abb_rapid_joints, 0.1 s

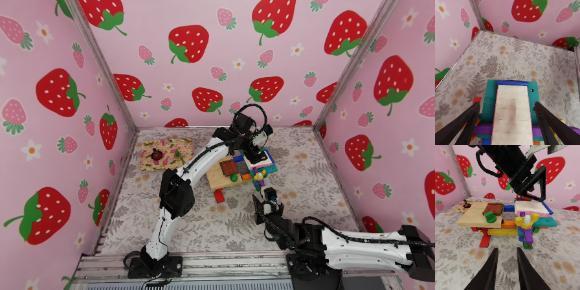R joints 76 54 27 0 56 23, 198 -90 202, 92 28 -26, 29 -96 0, 32. L joints -41 127 128 -48 23 22, 394 -123 232, 21 -71 -67, -95 -30 2, 88. Camera -107 71 893, 63 -1 -78, -2 -100 0
T_ROB_R: MoveAbsJ [76.0,53.8,26.5,-0.3,55.5,22.9], vmax, fine, tool0;
T_ROB_R: g_MoveTo 31.7;
T_ROB_L: MoveAbsJ [-41.1,127.4,128.0,-47.6,23.4,21.9], vmax, fine, tool0;
T_ROB_L: g_MoveTo 87.5;

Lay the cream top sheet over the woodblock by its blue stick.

T_ROB_R: g_MoveTo 32.5;
T_ROB_L: MoveAbsJ [-42.2,128.3,128.8,-48.3,22.6,23.2], vmax, fine, tool0;
T_ROB_L: g_MoveTo 88.0;
